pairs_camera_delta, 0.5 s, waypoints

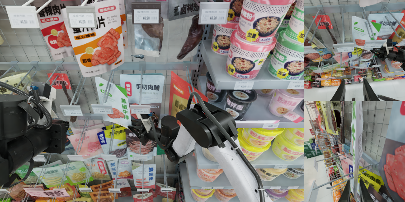R -85 105 833, -89 -26 39, 46 -58 67, 13. L -229 61 498, 7 -18 98, 100 6 -6, 25. Camera 1908, 0 -73 -68

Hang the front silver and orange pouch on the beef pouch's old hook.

R: position x=+48 y=+7 z=-47 rotation rx=+0.0 ry=+2.0 rz=-3.6 grip=+14 | L: position x=-20 y=+0 z=-3 rotation rx=+0.0 ry=+0.3 rz=+0.3 grip=+1
